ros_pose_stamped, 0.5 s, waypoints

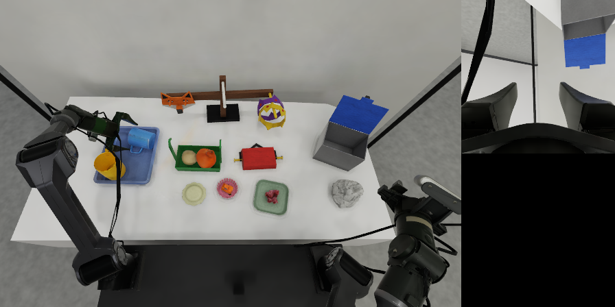R 169 -443 330, 68 -55 -48, 64 76 3, 57. L 463 403 82, 22 -45 -87, -91 22 -35, 99. Camera -4 5 859, 46 -1 -89, 2 -100 2
right_pose: {position: {x: 0.1692, y: -0.4434, z: 0.3301}, orientation: {x: 0.304, y: 0.806, z: -0.161, w: 0.482}}
right_gripper: {position: 0.0572}
left_pose: {position: {x: 0.4627, y: 0.4025, z: 0.0820}, orientation: {x: 0.570, y: -0.780, z: 0.254, w: 0.044}}
left_gripper: {position: 0.0987}

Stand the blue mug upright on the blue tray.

right_pose: {position: {x: 0.1693, y: -0.4431, z: 0.3299}, orientation: {x: 0.304, y: 0.807, z: -0.161, w: 0.481}}
right_gripper: {position: 0.0587}
left_pose: {position: {x: 0.4749, y: 0.3802, z: 0.0404}, orientation: {x: 0.564, y: -0.785, z: 0.253, w: 0.036}}
left_gripper: {position: 0.0582}
